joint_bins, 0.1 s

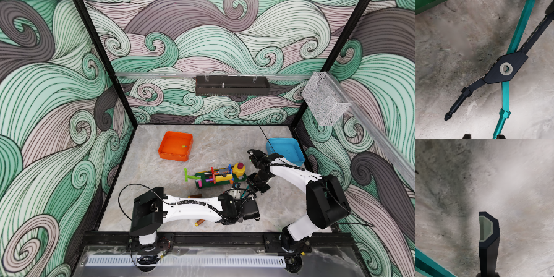R joints 23 92 58 -60 -15 76, 213 -170 63, -15 21 -97, -81 -58 0, 7. L joints -80 102 75 -49 -22 -63, 121 -59 103, 42 -18 -89, -28 -96 6, 21. Camera -135 54 887, 65 0 -76, 1 -100 1

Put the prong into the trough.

128 128 128 128 128 128 13 133 118 117 130 129 133 56
